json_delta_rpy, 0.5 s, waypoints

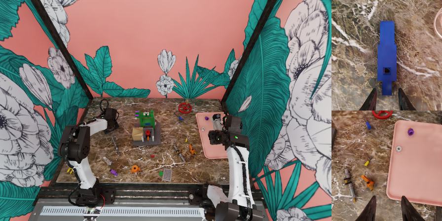R 266 -326 222, 57 10 -81, 17 -99 -1, 35. L 424 326 22, 40 29 -87, 59 -81 0, 33. Camera -122 -60 910, 63 -1 -78, 1 -100 2

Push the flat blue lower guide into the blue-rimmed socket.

{"right": {"position": {"x": 0.2, "y": 0.0, "z": -0.2}, "grip": 0.38}, "left": {"position": {"x": 2.2, "y": -0.3, "z": -4.9}, "rotation": {"roll": -0.3, "pitch": 0.1, "yaw": -0.5}, "grip": 0.37}}
